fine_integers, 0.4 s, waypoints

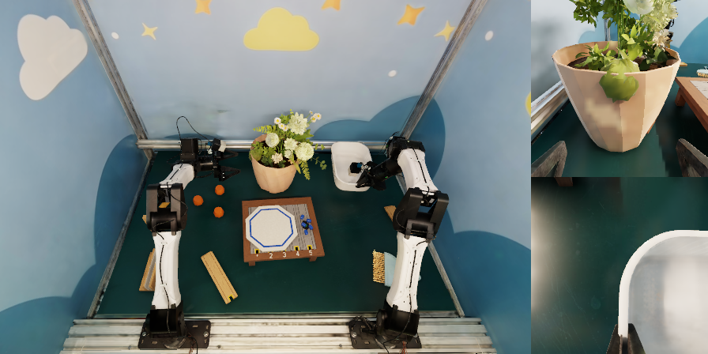R 493 -325 104, 13 49 -86, 99 -5 12, 7. L 572 162 141, 16 -98 -9, -99 -16 2, 92. Camera -125 58 890, 64 -1 -77, 0 -100 2
49312,-32466,10435,-19967,-19653,-6533,683,57235,16199,14086,14033,-11763,12674,9220

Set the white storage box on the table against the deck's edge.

48639,-32387,11514,-19920,-19448,-6251,0,57235,16199,14093,14031,-11770,12683,9220
